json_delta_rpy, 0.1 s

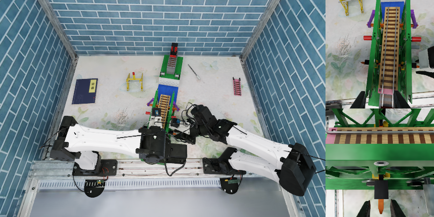R 133 -75 107, 12 70 -70, 98 -18 -2, 27. L 91 32 237, 67 1 -74, -10 -99 -10, 37. Camera -171 13 890, 49 -3 -87, -1 -100 2

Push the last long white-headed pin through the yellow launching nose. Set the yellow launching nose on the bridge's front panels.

{"right": {"position": {"x": -0.8, "y": -3.0, "z": 5.7}, "rotation": {"roll": -0.3, "pitch": 0.2, "yaw": 0.0}, "grip": 0.30}, "left": {"position": {"x": 13.7, "y": 6.0, "z": 2.7}, "rotation": {"roll": 1.4, "pitch": 1.9, "yaw": 0.0}, "grip": 0.39}}
